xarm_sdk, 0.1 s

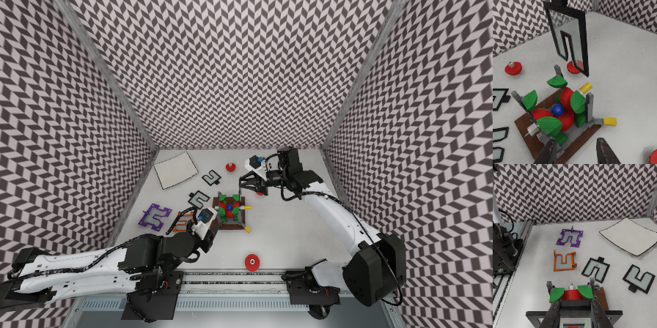R 282 -38 294, 4 96 -28, 100 -5 -5, 23. L 161 54 230, 72 -56 -41, -64 -77 -7, 31. Camera -45 -55 799, 63 1 -77, 0 -100 -1
right.set_servo_cartesian([281.9, -37.6, 294.4, -170.2, -73.2, 77.5])
right.set_gripper_position(215)
left.set_servo_cartesian([161.2, 54.2, 230.4, -169.8, -65.2, -48.8])
left.set_gripper_position(286)

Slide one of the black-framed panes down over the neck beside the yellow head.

right.set_servo_cartesian([273.6, -33.0, 291.9, -184.2, -75.1, 93.8])
right.set_gripper_position(86)
left.set_servo_cartesian([161.7, 55.2, 221.2, -179.8, -69.9, -35.5])
left.set_gripper_position(289)
